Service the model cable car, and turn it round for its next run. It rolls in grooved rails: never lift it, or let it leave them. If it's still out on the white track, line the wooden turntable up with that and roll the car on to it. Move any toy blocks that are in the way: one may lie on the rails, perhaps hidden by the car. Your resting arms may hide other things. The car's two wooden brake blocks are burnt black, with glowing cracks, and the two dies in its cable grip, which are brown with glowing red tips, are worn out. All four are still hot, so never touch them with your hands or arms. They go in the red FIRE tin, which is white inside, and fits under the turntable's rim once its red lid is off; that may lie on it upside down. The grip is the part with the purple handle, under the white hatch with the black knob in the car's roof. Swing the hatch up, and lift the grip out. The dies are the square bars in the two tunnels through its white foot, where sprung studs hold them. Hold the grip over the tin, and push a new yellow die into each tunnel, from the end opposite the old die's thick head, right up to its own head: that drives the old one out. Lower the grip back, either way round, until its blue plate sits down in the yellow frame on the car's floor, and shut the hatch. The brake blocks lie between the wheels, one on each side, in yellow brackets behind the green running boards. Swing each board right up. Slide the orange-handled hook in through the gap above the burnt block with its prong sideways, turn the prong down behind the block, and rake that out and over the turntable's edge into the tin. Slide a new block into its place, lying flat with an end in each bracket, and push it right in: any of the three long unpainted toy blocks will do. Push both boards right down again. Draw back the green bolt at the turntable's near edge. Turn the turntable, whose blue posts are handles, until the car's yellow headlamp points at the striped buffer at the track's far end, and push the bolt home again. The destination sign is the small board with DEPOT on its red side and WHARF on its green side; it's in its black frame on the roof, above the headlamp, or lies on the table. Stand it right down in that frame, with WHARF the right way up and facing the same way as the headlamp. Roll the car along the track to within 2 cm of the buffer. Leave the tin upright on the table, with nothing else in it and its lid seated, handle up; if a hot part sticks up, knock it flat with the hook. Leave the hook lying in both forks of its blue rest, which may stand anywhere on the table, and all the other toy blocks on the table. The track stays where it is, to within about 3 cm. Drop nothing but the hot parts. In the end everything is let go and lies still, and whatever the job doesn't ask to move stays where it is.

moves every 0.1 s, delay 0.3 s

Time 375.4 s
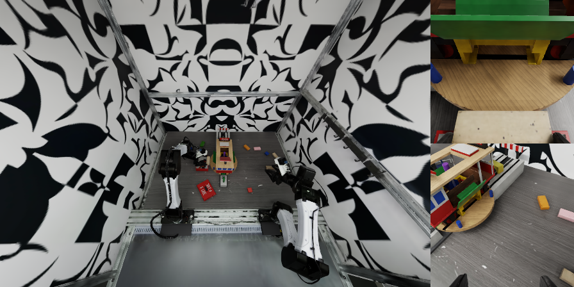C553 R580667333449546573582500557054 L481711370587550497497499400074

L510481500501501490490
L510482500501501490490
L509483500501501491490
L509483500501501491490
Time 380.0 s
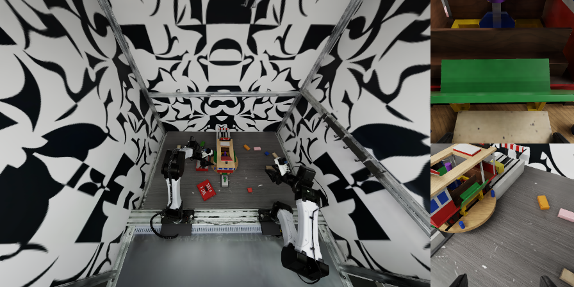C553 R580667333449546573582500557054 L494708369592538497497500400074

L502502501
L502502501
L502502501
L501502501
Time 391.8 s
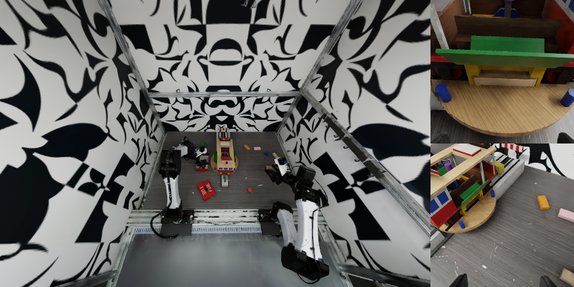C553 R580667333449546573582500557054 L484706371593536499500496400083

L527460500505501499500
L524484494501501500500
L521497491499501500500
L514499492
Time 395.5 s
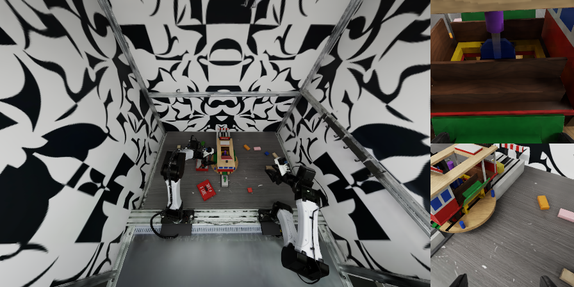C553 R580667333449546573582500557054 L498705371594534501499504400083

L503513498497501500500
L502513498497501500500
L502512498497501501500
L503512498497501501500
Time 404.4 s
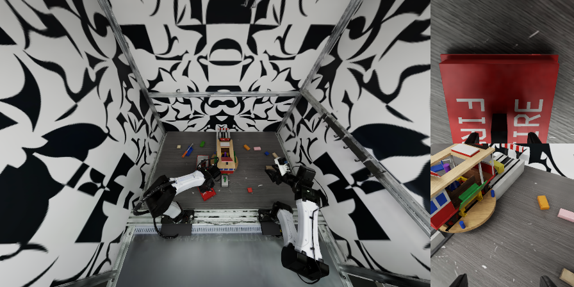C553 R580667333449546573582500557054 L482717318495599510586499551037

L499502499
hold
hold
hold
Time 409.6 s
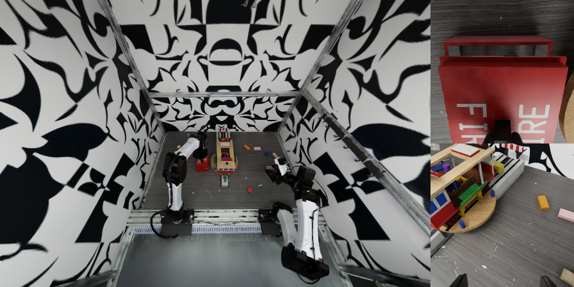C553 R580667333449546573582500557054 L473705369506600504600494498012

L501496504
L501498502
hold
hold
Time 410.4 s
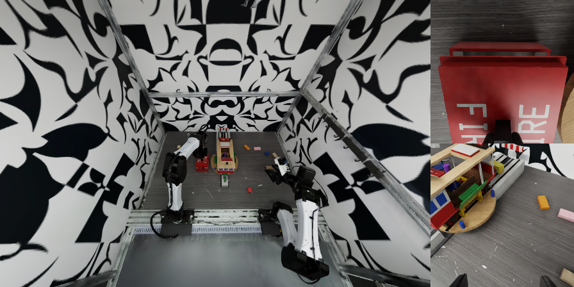C553 R580667333449546573582500557054 L472704371505600507600495500012

L501508500501503501490
L499512499
L497515495
L496517493497501501490
L497515492497502501490
L498511494497502501490
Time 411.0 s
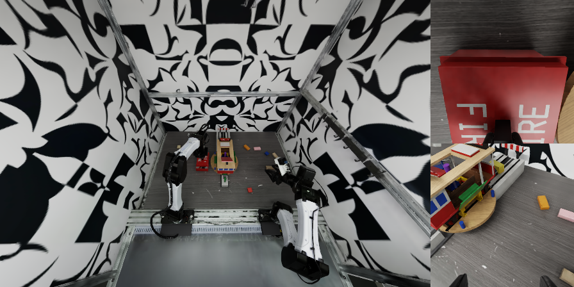C553 R580667333449546573582500557054 L473704373505599510600495499012

L498509494497502501490
L498509494497502501490
L498508494498502501490
L498507494498502501490
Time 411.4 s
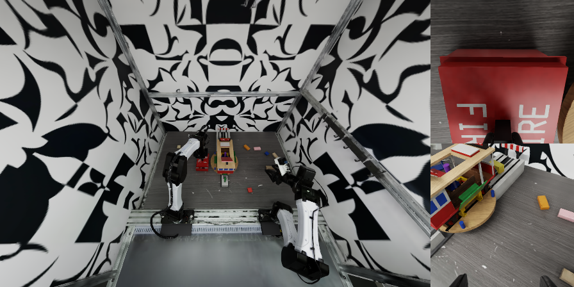C553 R580667333449546573582500557054 L473706372505599509600495499012

L498506494
L499503496
L499502498
hold
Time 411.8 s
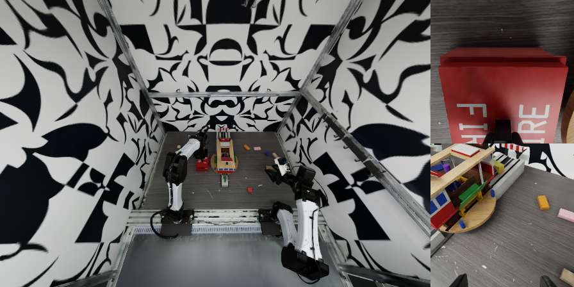C553 R580667333449546573582500557054 L473707371505600508600495499012

hold
hold
hold
hold
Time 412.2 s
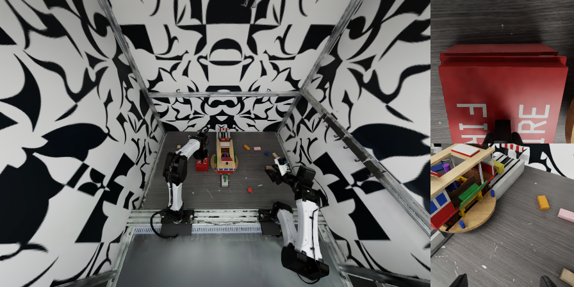C553 R580667333449546573582500557054 L473708371504600507600496497012

L499499501
L497499503
L496499504
L495499505
L494499506
L495499507
L496498507
L496497507
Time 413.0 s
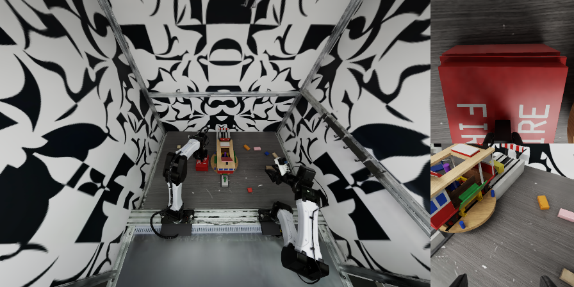C553 R580667333449546573582500557055 L472708371504600507600496497012

L496497506
L497497506
L497497506
L497497506
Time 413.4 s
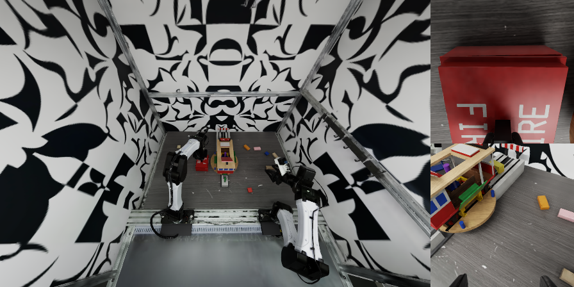C553 R580667333449546573582500557055 L472709371504600507600496497012

L497497504
L498497503
L499497503
L500498502
L500498502
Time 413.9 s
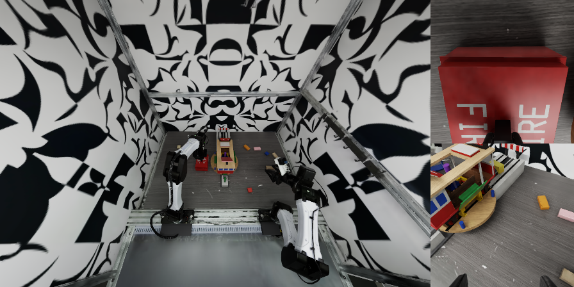C553 R580667333449546573582500557055 L471709372504600506600496497012

hold
hold
L500499501501500500526
L500499501501500500526
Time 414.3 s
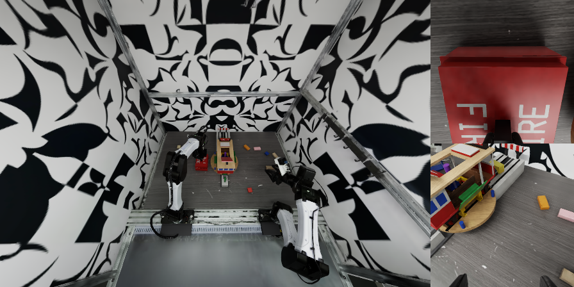C553 R580667333449546573582500557055 L471708372504600506600496497012

L500500501500500500520
hold
L502500498
L501502497
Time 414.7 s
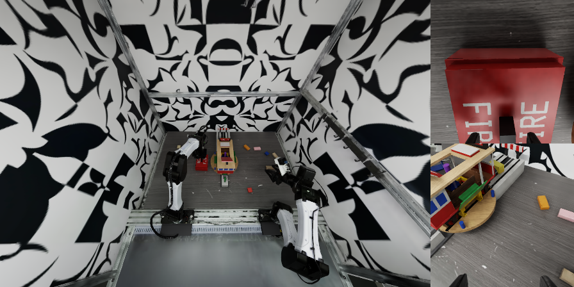C553 R580667333449546573582500557055 L470708373504600507600496498036

L501502497
L501502497
L501502497
L501502497
L501502497
L501502497
L500502498
L500502498
L501501498
L501501499
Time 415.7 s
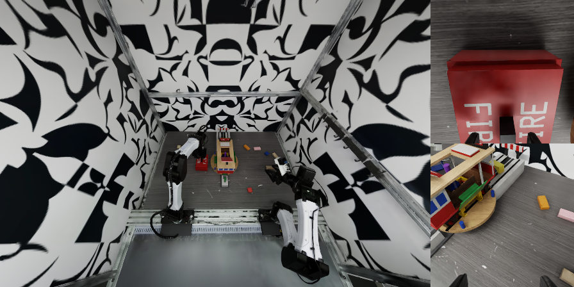C553 R580667333449546573582500557055 L470708373504600508600496498037

hold
R511504510503505499536 L499492496499500500500
R523508520506509497536 L499483494498500501500
R537524528504517496519 L501477500501501500500
R546536532502523497500 L503472509505502499500
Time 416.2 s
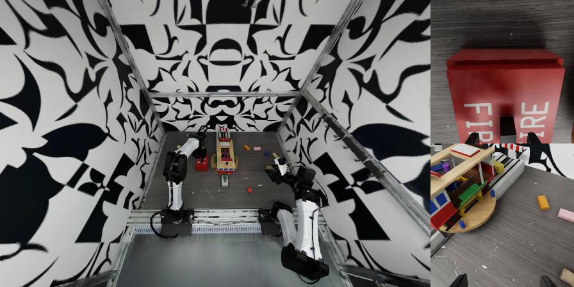C553 R580667334449546573582500557063 L470708373504600507600496498037

R548540533501527497500 L504466513513505497500
R549538534502529497500 L504459512519508495500
R547532535504529497500 L500451501525511493500
R547529536506528496500 L497443491530513491500
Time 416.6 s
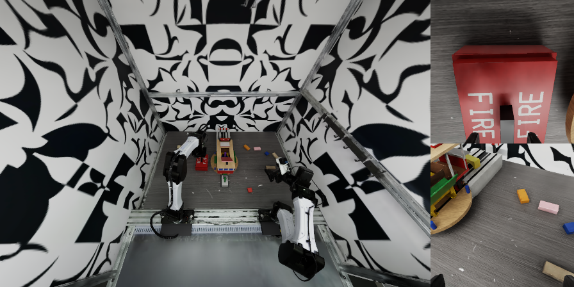C553 R589677340461547579590498545090 L470704373504600507600497497037

R542533533504525497500 L495446482532514491500
R539535530502522498500 L493451481533515490500
R534531524502518498500 L492460479532515490500
R531526519502515498500 L492465478532515490500
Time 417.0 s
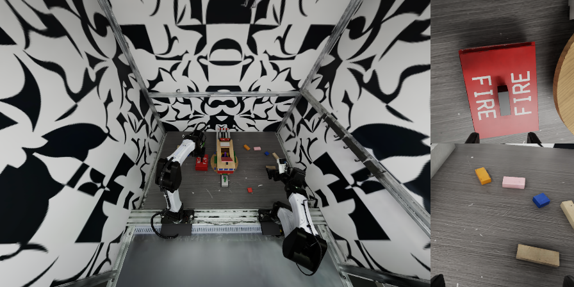C553 R601694347482552583598500521090 L470694368510597523599493485037

R524514514503511497500 L494466475532517490500
R518508511503508497500 L495466472532518489500
R513501507504506497500 L498466468532520488500
R510498504504504498500 L500467463531522488500
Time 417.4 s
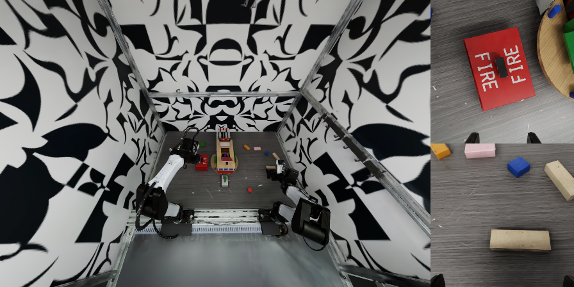C553 R610712351494561579600503505090 L464685353524586545594490469037

R508496502504504498500 L497467461531519489500
R506497502503503498500 L493465461531517490500
R504498501502502499500 L491467468527512493500
R504499500 L492471474522509496500
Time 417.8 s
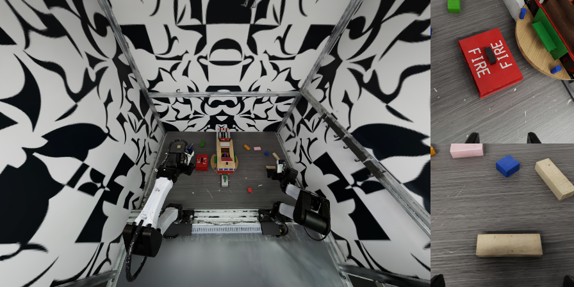C553 R612713353497560580600502502090 L460680341539571559589489455037

R503500500 L496478484516507497500
R502500500 L497484489511505498500
R502500500 L502488494508505499500
L505490497507505500500
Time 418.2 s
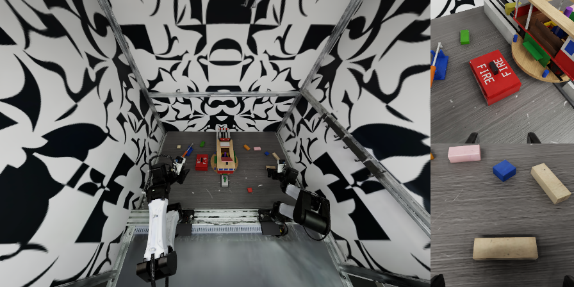C553 R612712353498559581600501501090 L453671331544552573587496450037

L506490498507505500500
L504490500507504500500
L504490500507503500500
L503490501506502500500
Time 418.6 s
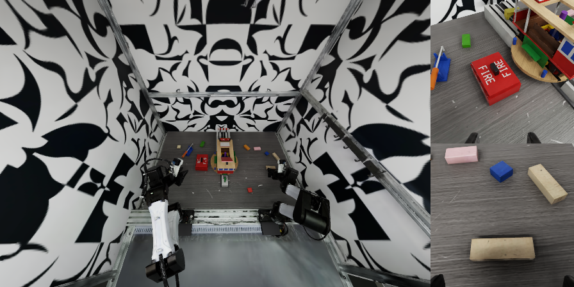C553 R613712353500558581600501500090 L452670329546549574586497449037

L502492501506502500500
L501494502504501500500
L500496502503501501500
L499498502
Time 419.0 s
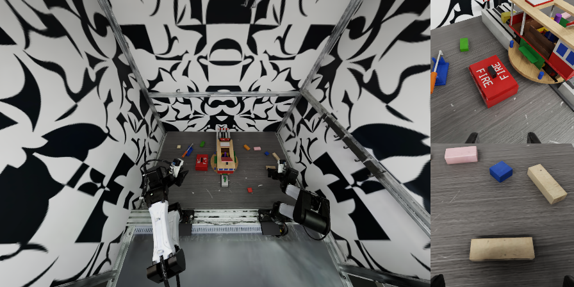C553 R613712353500558581600501500090 L452669328547547574585498447037

hold
hold
hold
hold
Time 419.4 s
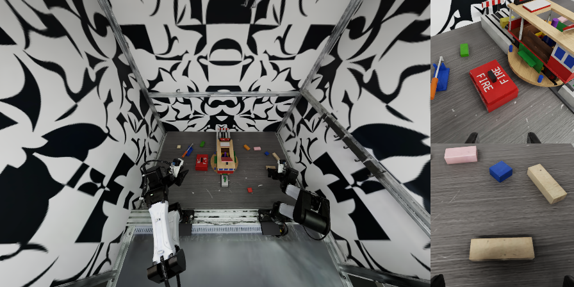C553 R613712353500558581600501500090 L453667329548545575584500446037

R499510512502500499500
R498520524504499498500
R499521524504500498500
R500511520506500498500
R504492520510501496500
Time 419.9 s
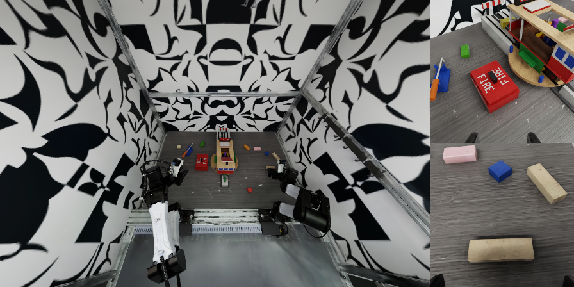C553 R613715354499559581600501500090 L453667329548545575584500446037

R503493517508501497500
R501497512505500498500
R501498510504500499500
R501497509503500499500
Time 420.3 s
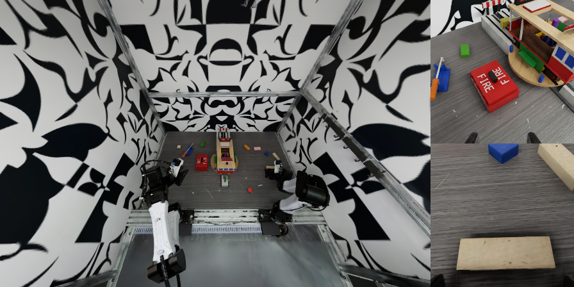C553 R612724358499561580600502501090 L452667329548545575584500446037

R500497508
R500497507
R499497506
R500497506
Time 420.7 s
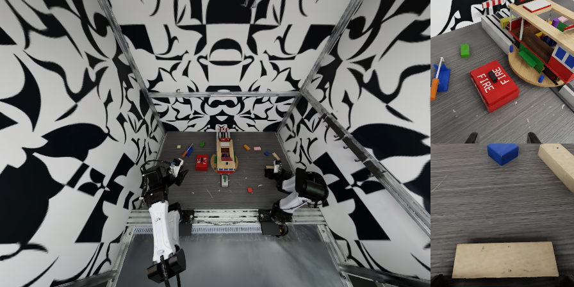C553 R613725359499559581600501500090 L452667329548545575584500446037

R499497505
R499497505
R500497505
R501497505
R501497504
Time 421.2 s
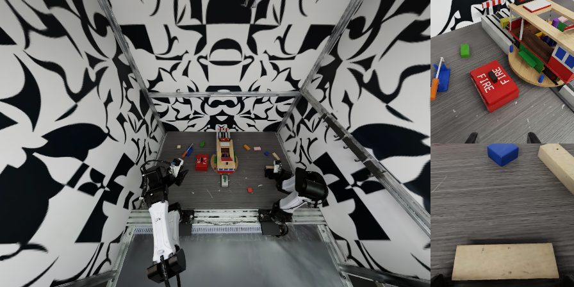C553 R612725359499559581600501501090 L452667329548545575584500446037

R501498503
hold
hold
hold
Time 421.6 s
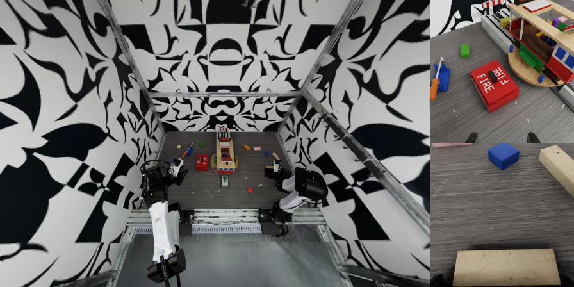C553 R612724360499558581600501500090 L452667329548545575584500446037

hold
R500499500500500500460
R500499500500500500460
R500499500500500500460
R500500499500500500460
R500500499500500500460
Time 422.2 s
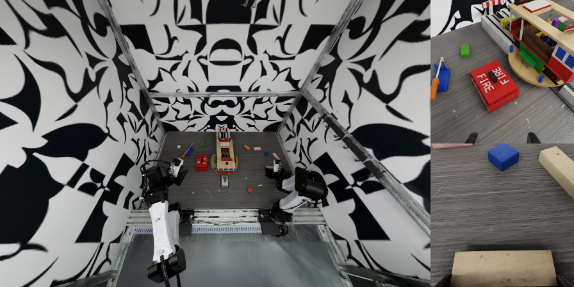C553 R613724360499558581600501500074 L452667329548545575584500446037

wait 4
R488504490493494503490
R476508480486488506490
R472485483491478506490
R470464490498470506490
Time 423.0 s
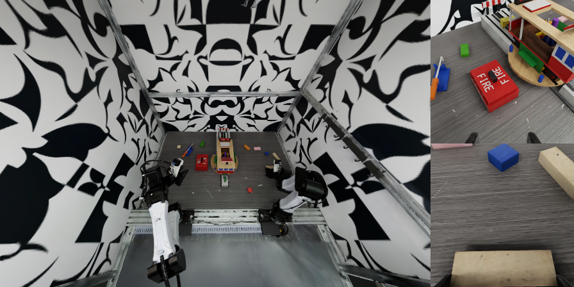C553 R612724360499558581600501501074 L453667329548545575584500446037

R464453497504461505490
R456454499505454506490
R440469495502448507490
R432478491501446508490
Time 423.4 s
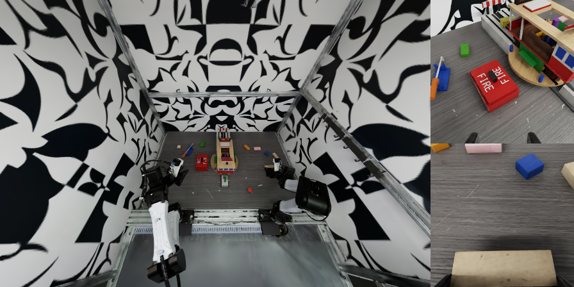C553 R608712361481557580598502522074 L452667329548545575584500446037

R426487488500445508490
R423491485499444509490
R424493485500445509490
R426494485501447510490
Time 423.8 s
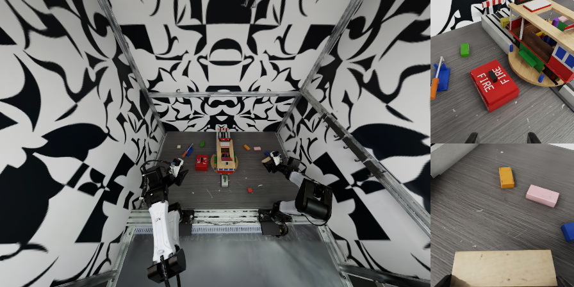C553 R595701366450553568580500559074 L452667329548545575584500446037

R427499495502451509490
R428503505502456509490
R436510503500467509490
R445516495497477508490
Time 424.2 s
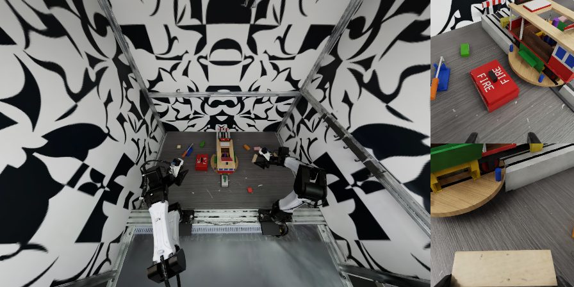C553 R572699370420550533537498593074 L452667329548545575584500446037

R461515482493486507490
R472512480491492507490
R484505485493496506490
R491502488493498506490
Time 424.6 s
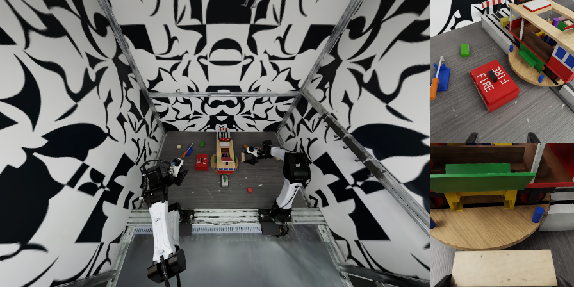C553 R552704374412548506503494600074 L452667329548545575584500446037

R495503487492499506490
R496503485491498506490
R496504484490498505490
R496504484490498505490
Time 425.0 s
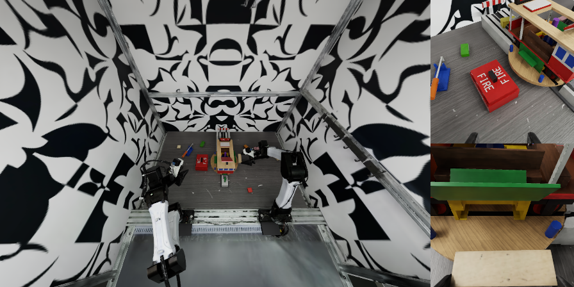C553 R547705374412547503499492600074 L452667329548545575584500446037

R496504485491499504490
R497503488493499503490
R498501493496499502490
R499499498
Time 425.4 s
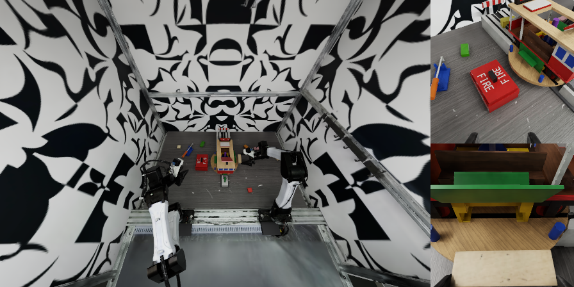C553 R547705372411545501499495600074 L452667329548545575584500446037

hold
hold
R500499502
R500499502
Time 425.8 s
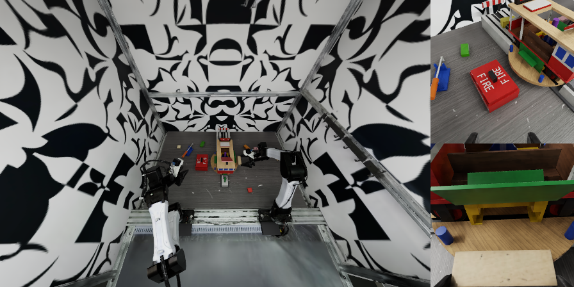C553 R546706369410543498498501600074 L452667329548545575584500446037

R500499503
R500499502
R500499502
R500499502
R500499502
R491502508503500502490
R482505514504501504490
R477507511503500504490
R476508504501500504490
R482507499
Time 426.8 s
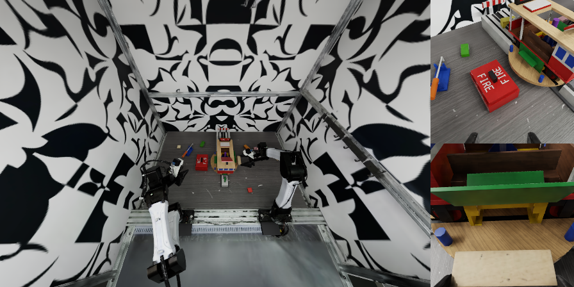C553 R545706370409542498498500600074 L452667329548545575584500446037

R486506497
R491505498498501501490
R494504498
R497504498
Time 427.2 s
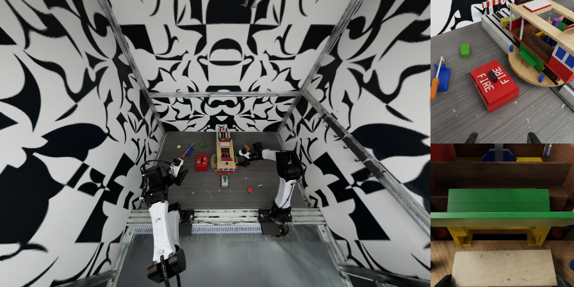C553 R537708371408540498496497600074 L452667329548545575584500446037

R499505498
R500505497
R501505497
R501506497
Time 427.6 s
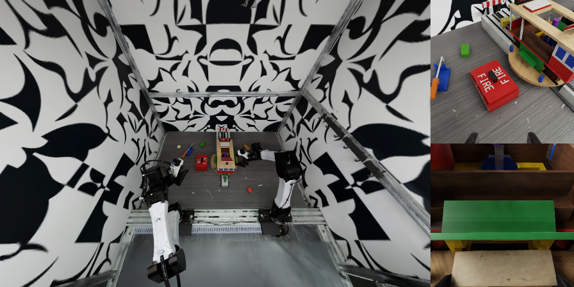C553 R535708372408539498496497600074 L452667329548545575584500446037

R501505497
R501504497
R501503499
hold
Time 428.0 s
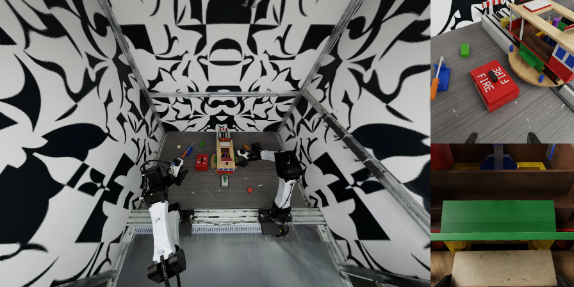C553 R535708371408539498496497600074 L452667329548545575584500446037

hold
hold
hold
R499501501
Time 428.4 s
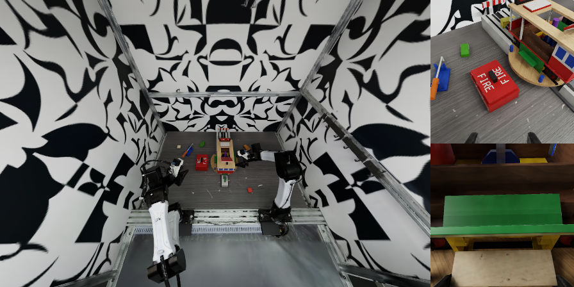C553 R535709371408539498497498600074 L452667329548545575584500446037

R498501502499500499490
R496501501
R494501500
R495499501
R498500502
R499500501
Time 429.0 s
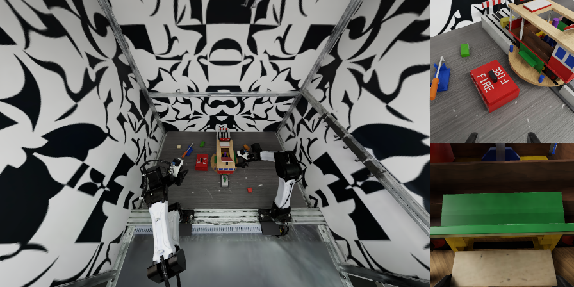C553 R534710370408539497497500600074 L452667329548545575584500446037

hold
hold
R497500502
R494499503
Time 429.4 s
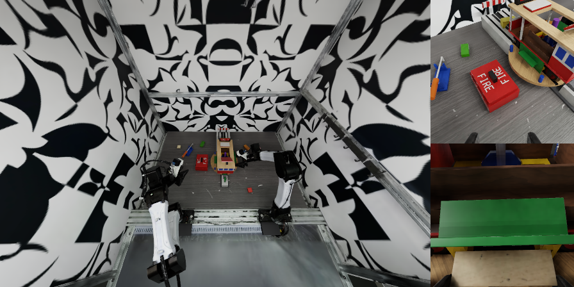C553 R534709371408539497497500600074 L452667329548545575584500446037

R491499502
R489499500
R490499500
R491498499
R492497499
R493497499
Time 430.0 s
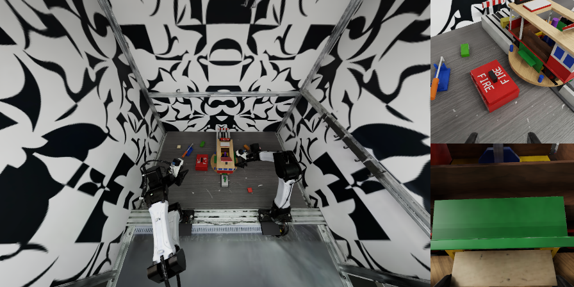C553 R533710371408540498498500600074 L452667329548545575584500446037

R496497500
R498497500
R498497500
R498497500
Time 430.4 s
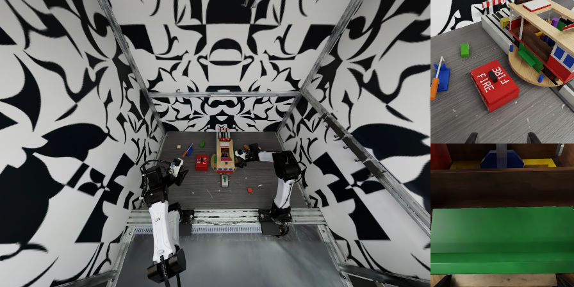C553 R531710371408540498497500600074 L452667329548545575584500446037

R498497500
R498497500
R498497500
R498498500
R499498500
R499498500
R499498499
R499498499
R499498499
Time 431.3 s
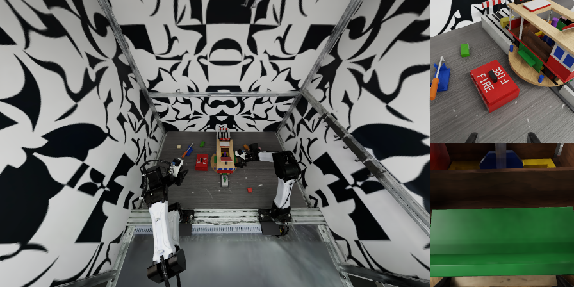C553 R531710371409540498498500600074 L452667329548545575584500446037

R498497497500498501514
R498495495500497502514
R506496498500498503512
R518496504500501503500
R520496505500502503500
R516497504500502503500
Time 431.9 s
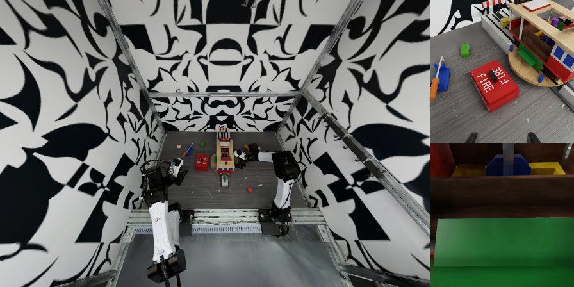C553 R529710370408540496496500600086 L452667329548545575584500446037

R512498503
R509499502
R509499502
R510500503
